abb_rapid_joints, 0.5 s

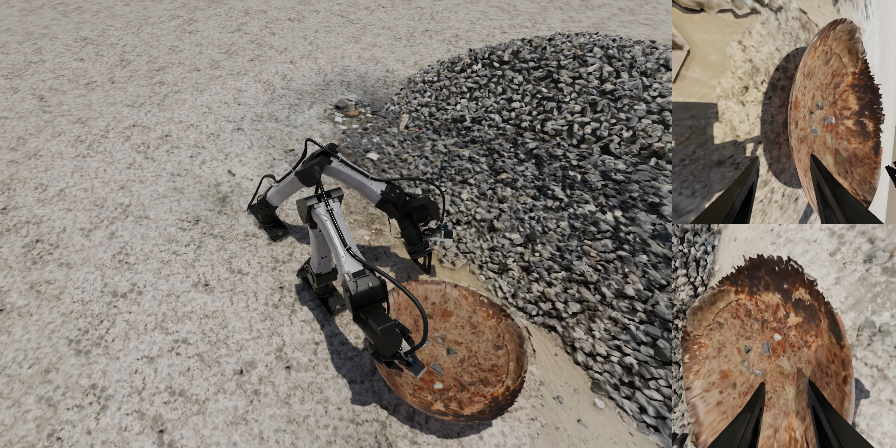R joints -100 85 66 -42 -24 -5, 4 -545 168, 33 -51 -79, -94 -11 -32, 41. L joints -57 132 110 -29 24 -38, 267 -349 108, -2 -70 -71, -45 -63 63, 49. Camera -350 -758 1087, 38 54 -75, 82 -57 0
T_ROB_R: MoveAbsJ [-100.3,85.1,65.9,-42.2,-24.2,-4.9], vmax, fine, tool0;
T_ROB_R: g_MoveTo 40.9;
T_ROB_L: MoveAbsJ [-56.6,131.9,109.7,-29.3,23.9,-37.9], vmax, fine, tool0;
T_ROB_L: g_MoveTo 48.6;

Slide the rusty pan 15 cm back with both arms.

T_ROB_R: MoveAbsJ [-113.9,89.9,68.9,-46.6,-38.3,-14.9], vmax, fine, tool0;
T_ROB_R: g_MoveTo 41.3;
T_ROB_L: g_MoveTo 47.9;
